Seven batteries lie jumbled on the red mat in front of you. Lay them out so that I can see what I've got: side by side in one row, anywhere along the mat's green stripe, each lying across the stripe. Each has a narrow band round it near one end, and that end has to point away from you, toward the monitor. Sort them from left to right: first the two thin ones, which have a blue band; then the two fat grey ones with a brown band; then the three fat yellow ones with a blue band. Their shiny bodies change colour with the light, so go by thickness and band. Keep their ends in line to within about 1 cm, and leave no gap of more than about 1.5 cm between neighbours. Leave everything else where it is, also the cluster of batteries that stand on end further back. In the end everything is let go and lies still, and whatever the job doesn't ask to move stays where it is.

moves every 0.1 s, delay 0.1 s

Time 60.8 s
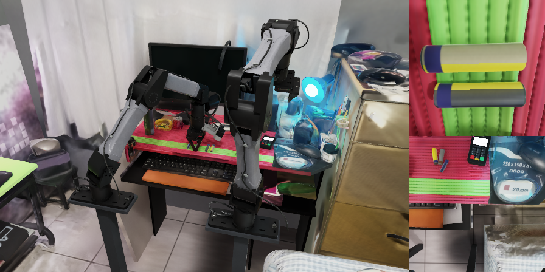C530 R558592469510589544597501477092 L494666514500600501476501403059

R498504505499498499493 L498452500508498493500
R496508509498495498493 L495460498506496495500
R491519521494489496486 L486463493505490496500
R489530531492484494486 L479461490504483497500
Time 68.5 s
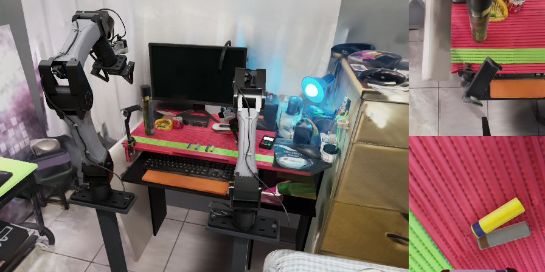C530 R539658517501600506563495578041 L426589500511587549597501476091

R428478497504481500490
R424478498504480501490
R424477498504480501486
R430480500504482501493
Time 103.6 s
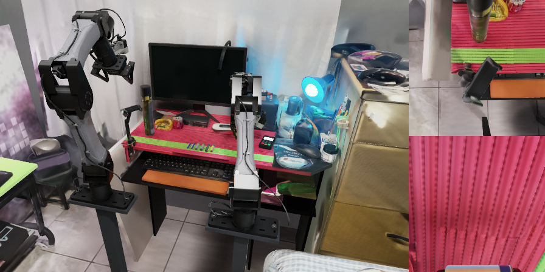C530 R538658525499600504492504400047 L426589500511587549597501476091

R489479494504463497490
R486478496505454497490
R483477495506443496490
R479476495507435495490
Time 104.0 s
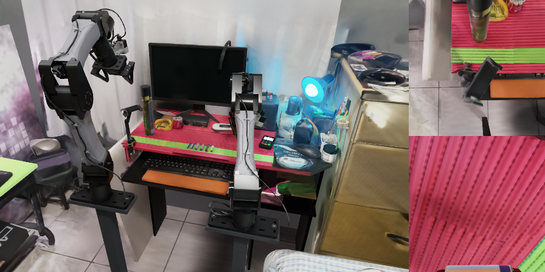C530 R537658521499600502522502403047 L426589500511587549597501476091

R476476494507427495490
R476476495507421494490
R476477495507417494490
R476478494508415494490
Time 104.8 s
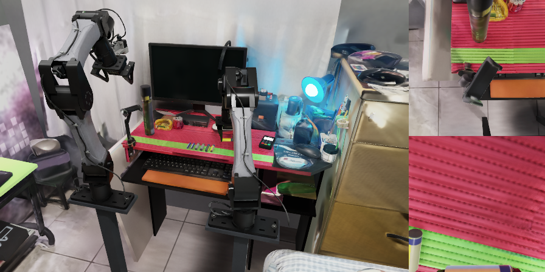C530 R526657512500600503599500513047 L426589500511587549597501476091

R478479497508424495490
R479479498508429496490
R481483498507438497490
R483486498506445497490
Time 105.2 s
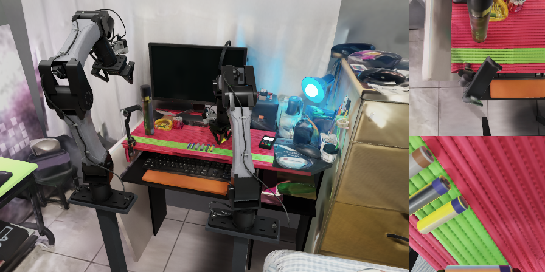C530 R521657509501600504567496574047 L426589500511587549597501476091

R485494500504458498490
R486500500502468499490
R489502501501479500490
R491505501500486500490
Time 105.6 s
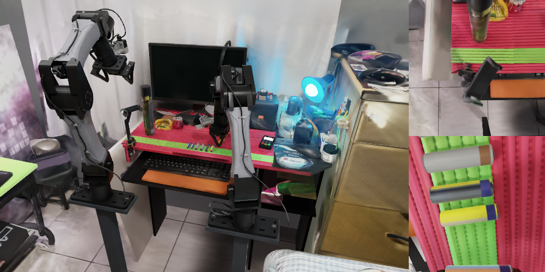C530 R519658509501600505534495594047 L426589500511587549597501476091

R492505500500491501490
R492505500500494501490
R491503499500495501490
R492503499500496501490
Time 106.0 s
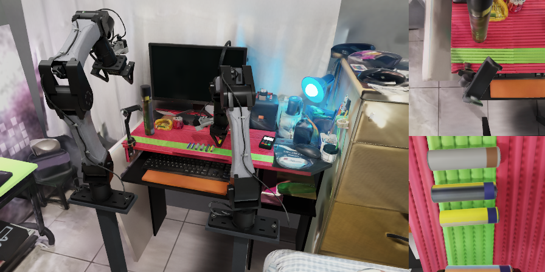C530 R519659509502600505528494596047 L426589500511587549597501476091

R492503498499496501490
R492503498499496501490
R492503498499497501490
R494501498
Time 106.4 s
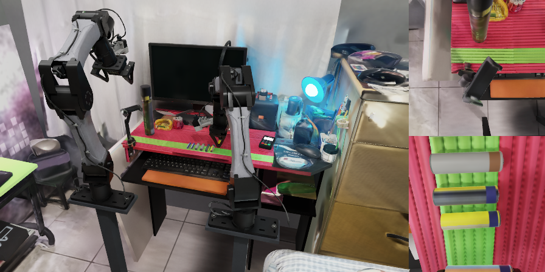C530 R518659509502600505526495596047 L426589500511587549597501476091

R497501499
hold
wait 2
R498504499
R498508499498500501490
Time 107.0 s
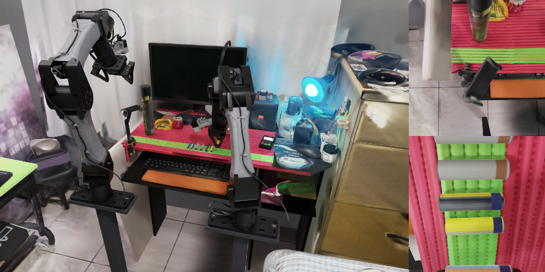C530 R517659509501600505525495597047 L426589500511587549597501476091

R498512499497500500490
R498515500496500500490
R498511502
R498507504499500500490
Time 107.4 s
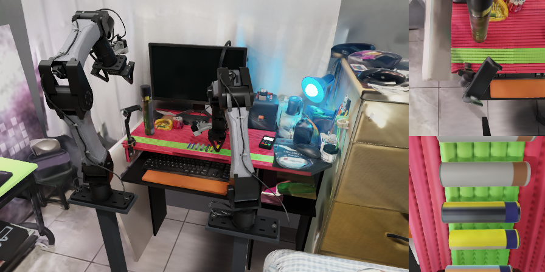C530 R517665507502600500525500597047 L426589500511587549597501476091

R497501506
R497500506
R497500506
R497500506
R497500506
R497500506
R497500506
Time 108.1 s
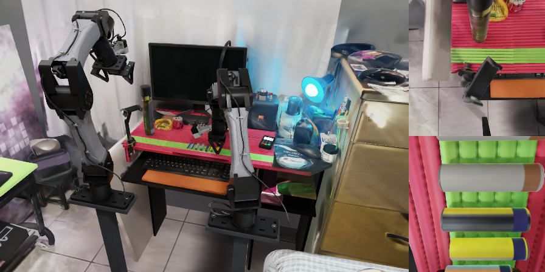C530 R517666507502600499525501597047 L426589500511587549597501476091

R498499504
R500499502
hold
hold
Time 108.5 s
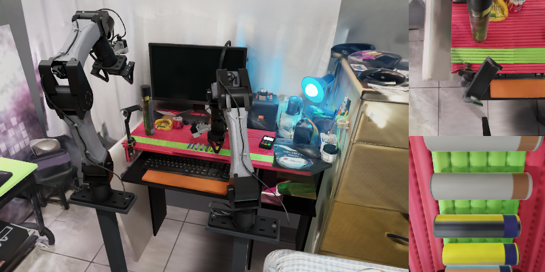C530 R516666508502600500524499597047 L426589500511587549597501476091

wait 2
R500499500499500500514
R500499500499500500514
R501499499499500500510
R501497498
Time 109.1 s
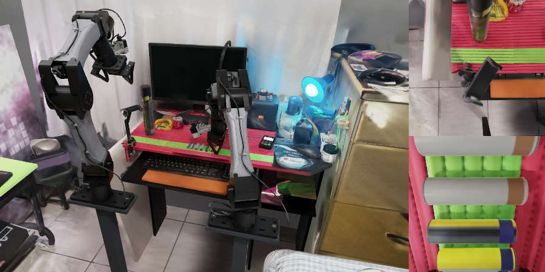C530 R516667509501600500524500597059 L426589500511587549597501476091

R501497497
R501497497
R501482498503500501500
R501466498507500501500
R501457498509501501500
R501451498511501501500
R500458496509505501500
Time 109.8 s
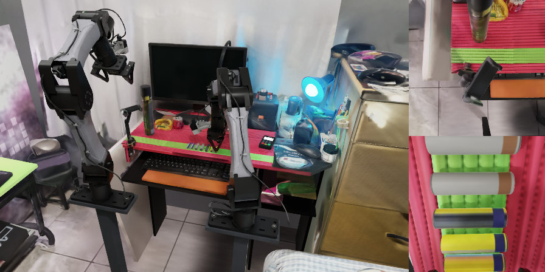C530 R516661510500600505524495597059 L426589500511587549597501476091

R500470493506509501500
R496478488504524502533
R492478485504537503533
R488472484507553505516
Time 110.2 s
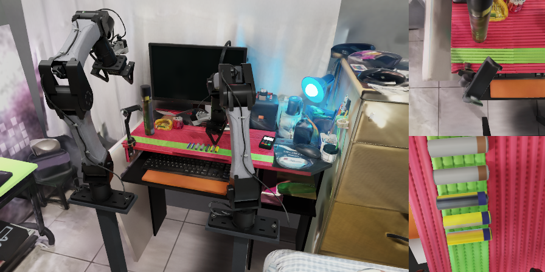C530 R515653509499599511536490593083 L426589500511587549597501476091

R487466485510565506500
R488464485511574507500
R489464486512579509500
R492467486512577510500
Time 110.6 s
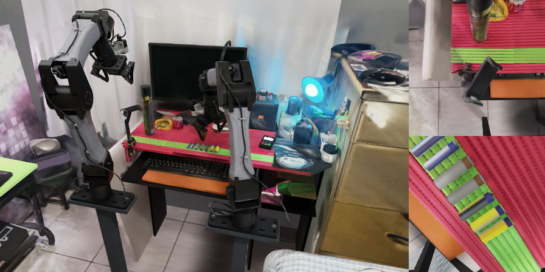C530 R508646505500599516581490558091 L426589500511587549597501476091

R494471486512573510500
R499476489510560508500
R502480492509548506500
R506485495507532502500
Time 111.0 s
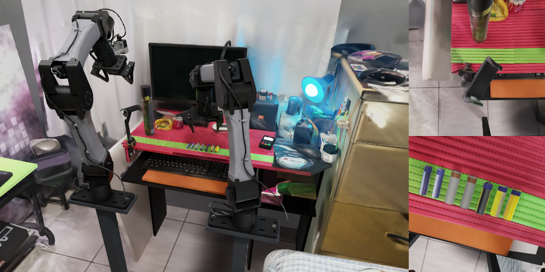C530 R503639501503597522600498499091 L426589500511587549597501476091

R508488496506520500500
R508489497505511498500
R508489498505506498500
R507489498505504497500
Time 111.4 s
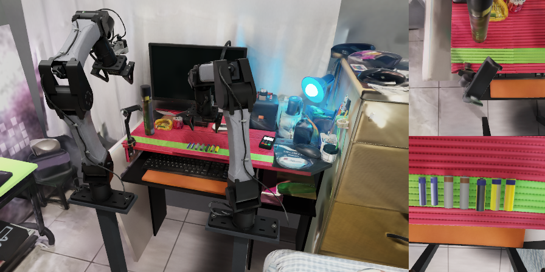C530 R503639501504597522598500480091 L426589500511587549597501476091

R507489498505503497500
R506489499505502498500
R504493501503501498500
R502498502
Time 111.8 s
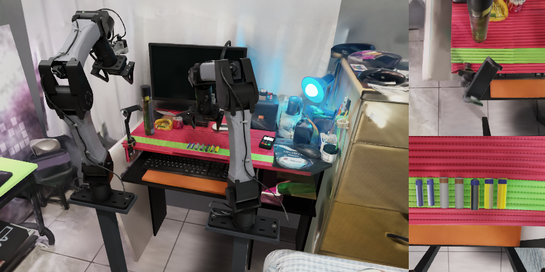C530 R504636500506596525597500477091 L426589500511587549597501476091

R500502502
R499502502
R498502501
R499502501
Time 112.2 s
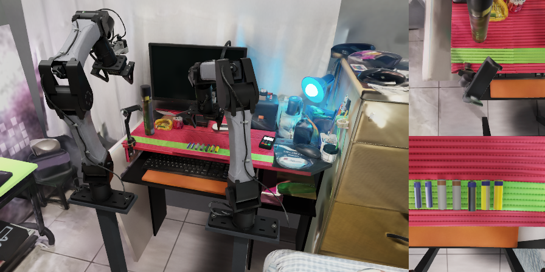C530 R505635500508596526597499477091 L426589500511587549597501476091

R499502501
R499502501
R499502501
R499502501
R499502501
R499502501
R499502501
R499502501
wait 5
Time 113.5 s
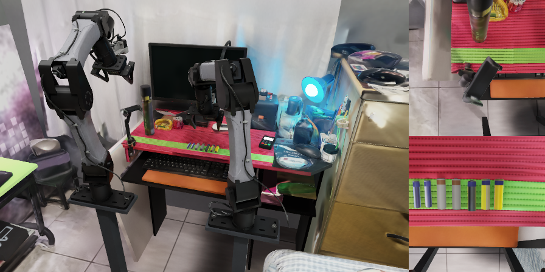C530 R505636500508596526597498477091 L426589500511587549597501476091

hold
hold
hold
hold
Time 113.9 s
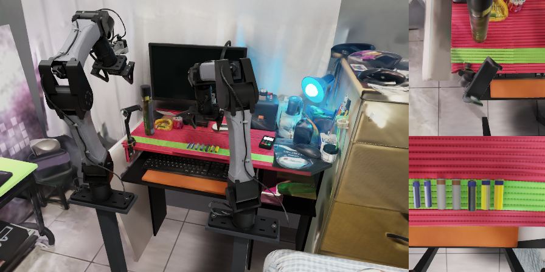C530 R505636500508596526597498477091 L426589500511587549597501476091

done
